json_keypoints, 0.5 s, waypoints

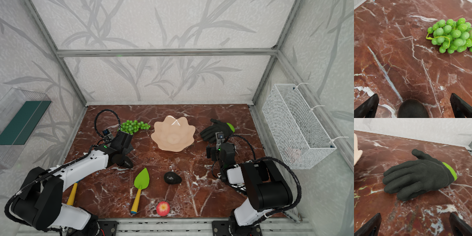R 380 -272 65, 89 -1 -45, 5 -99 13, 94. L 339 248 101, 60 34 -72, 56 -83 8, 94. Camera -123 -59 886, 64 0 -76, 0 -100 -1
{"right": {"points": [272.8, -270.7, 118.4, 377.1, -215.9, 57.3, 383.2, -328.3, 72.4]}, "left": {"points": [266.9, 207.3, 187.6, 371.1, 201.4, 105.6, 307.7, 295.3, 96.9]}}

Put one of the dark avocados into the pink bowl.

{"left": {"points": [264.0, 162.7, 209.1, 336.9, 163.6, 98.1, 249.6, 236.3, 99.5]}}
